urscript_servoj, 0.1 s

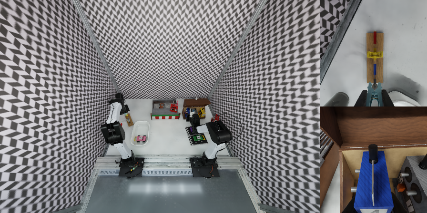R joints 10 104 34 50 10 3, 444 -250 80, 93 0 -35, 0 -100 1, 34. L joints 13 104 97 -63 -5 -14, 401 417 179, 30 16 -94, 47 -88 0, 18. Camera -112 59 896, 63 1 -77, 0 -100 -1
servoj([0.1797, 1.8132, 0.5873, 0.8730, 0.1740, 0.0517]) # right
rq_move(173) # right
servoj([0.2298, 1.8093, 1.6968, -1.1072, -0.0948, -0.2496]) # left
rq_move(211) # left

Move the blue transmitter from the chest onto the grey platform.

servoj([0.1827, 1.7909, 0.5984, 0.9321, 0.1856, 0.0579]) # right
rq_move(255) # right
rq_move(224) # left
